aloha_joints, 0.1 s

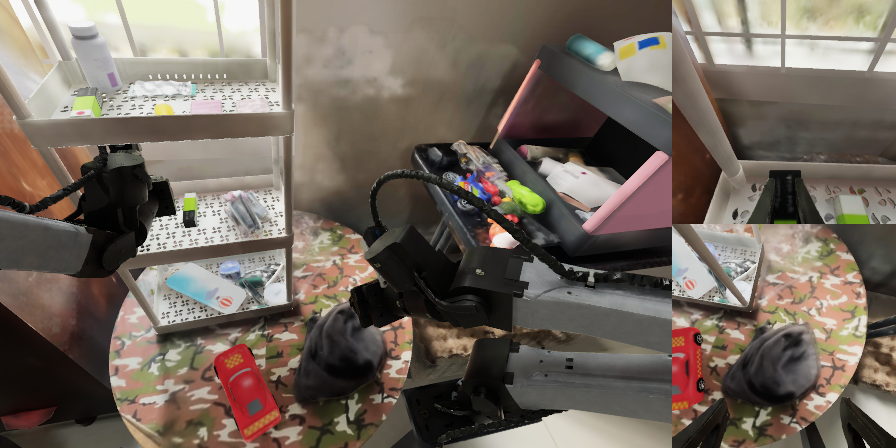R joints 47 50 25 -34 18 28, 185 -186 251, 54 14 -83, 24 -97 -1, 80. L joints -24 97 41 35 -27 -10, 442 197 320, 95 7 -31, 8 -100 1, 15. Camera -89 -7 745, 66 -22 -72, -21 -97 10
[-0.415, 1.688, 0.724, 0.610, -0.465, -0.179, 0.17, 0.824, 0.881, 0.431, -0.597, 0.309, 0.496, 0.86]

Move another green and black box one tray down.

[-0.393, 1.697, 0.800, 0.332, -0.386, -0.256, 0.12, 0.824, 0.881, 0.431, -0.597, 0.309, 0.496, 0.86]
